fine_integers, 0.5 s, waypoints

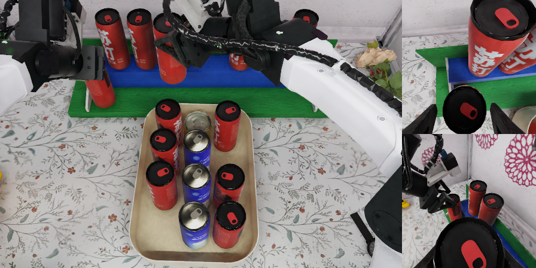R 456 59 293, 47 79 -39, 86 -50 1, 55. L 493 252 183, 69 -7 -72, -10 -99 0, 66. Camera -5 8 700, 52 -1 -86, 0 -100 1
45597,5945,29292,-19462,-11311,-12935,5468,49331,25193,18296,28779,-1497,11626,6590

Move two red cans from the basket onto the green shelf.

49637,14440,22554,-20734,-9770,-13735,1354,36783,16940,22764,25579,-6998,12231,6573
